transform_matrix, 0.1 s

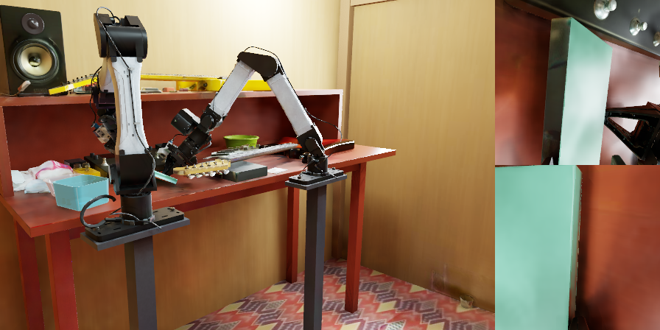R 363 21 12, 21 69 -70, 6 -72 -69, 0. L 360 124 86, 33 -52 -79, 13 -80 59, 42. Camera -748 692 312, 71 -67 -21, -68 -73 0
right matrix: 0.976 0.057 0.211 0.363 -0.106 -0.719 0.686 0.021 0.191 -0.692 -0.696 0.012; gripper: 0.000
left matrix: 0.936 0.128 0.327 0.360 0.292 -0.801 -0.523 0.124 0.195 0.585 -0.787 0.086; gripper: 0.042

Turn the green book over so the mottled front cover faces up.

right matrix: 0.978 0.057 0.201 0.363 -0.100 -0.715 0.692 0.024 0.183 -0.697 -0.693 0.012
left matrix: 0.944 0.090 0.316 0.354 0.266 -0.775 -0.573 0.096 0.194 0.626 -0.756 0.114; gripper: 0.041
